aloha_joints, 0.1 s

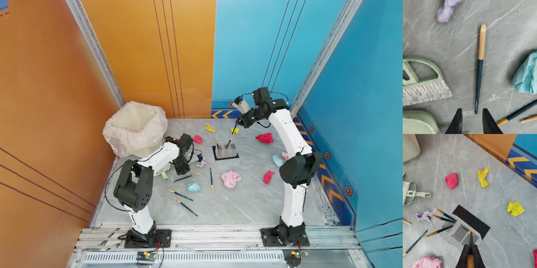R joints 12 120 131 -68 -23 -23, 479 -130 250, 40 48 -78, 69 -72 -9, 6. L joints -25 101 74 -60 1 44, 298 163 66, 3 -3 -100, -93 -37 -2, 23. Camera -121 64 867, 65 0 -76, -1 -100 -1
[-0.436, 1.771, 1.288, -1.039, 0.019, 0.760, 0.25, 0.215, 2.096, 2.289, -1.191, -0.395, -0.397, 0.07]

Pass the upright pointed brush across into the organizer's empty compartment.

[-0.435, 1.795, 1.285, -1.072, -0.002, 0.780, 0.26, 0.218, 2.116, 2.271, -1.233, -0.375, -0.439, 0.00]
